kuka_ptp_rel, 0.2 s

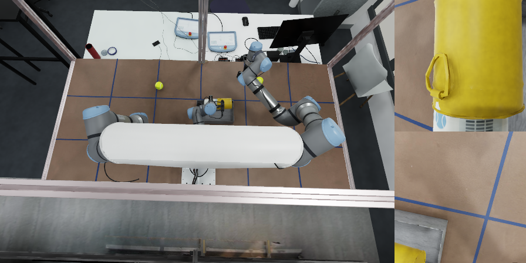R joints 65 -46 85 -121 136 12, 634 -346 261, -21 -1 -98, 21 -98 -3, 88. L joints -21 -148 -81 -98 -74 13, 502 -91 136, 54 -6 -84, -84 -5 -53, 72. Camera -176 5 1581, 29 1 -96, 2 -100 0

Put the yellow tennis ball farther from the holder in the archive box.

R: PTP_REL {A1 1.78, A2 -2.02, A3 -4.95, A4 9.59, A5 -0.41, A6 7.32}
L: PTP_REL {A1 0.69, A2 0.04, A3 4.05, A4 -4.07, A5 0.73, A6 -0.12}
L: GRIP(32.2)
